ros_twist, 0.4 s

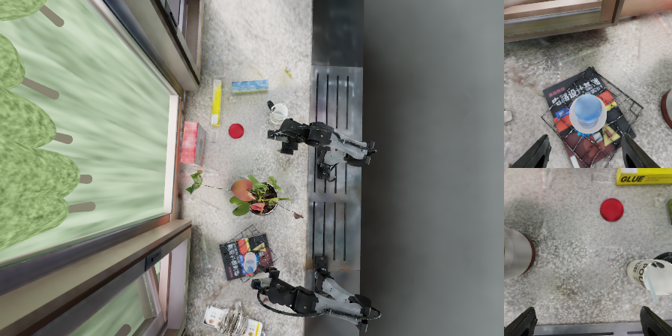R 278 -363 313, 46 -2 -89, -3 -100 0, 93. L 352 242 267, 71 -14 -69, -19 -98 1, 65. Camera 397 -149 1437, 0 -7 -100, -100 -4 0

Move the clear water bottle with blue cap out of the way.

right_twist: {linear: {x: 0.000, y: 0.000, z: 0.000}, angular: {x: 0.00, y: 0.00, z: 0.00}}
right_gripper: {position: 0.093}
left_twist: {linear: {x: 0.039, y: -0.012, z: -0.014}, angular: {x: 0.00, y: -0.06, z: 0.00}}
left_gripper: {position: 0.065}
